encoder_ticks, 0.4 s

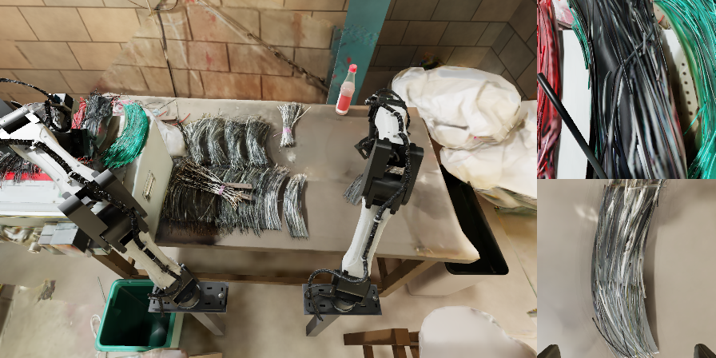R joints -15 122 106 -71 13 46, 399 -352 105, -1 -23 -97, -87 -48 13, 87. L joints 53 103 108 -70 36 45, 325 476 279, 68 -7 -73, -3 -100 7, 40. Camera -187 -4 877, 56 0 -83, 1 -100 1
1881,3434,3251,1236,2196,2568,87,2647,3219,3280,1254,2454,2555,40

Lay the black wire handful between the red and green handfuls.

1809,3534,3255,1291,2056,2501,82,2650,3201,3197,1351,2463,2561,31
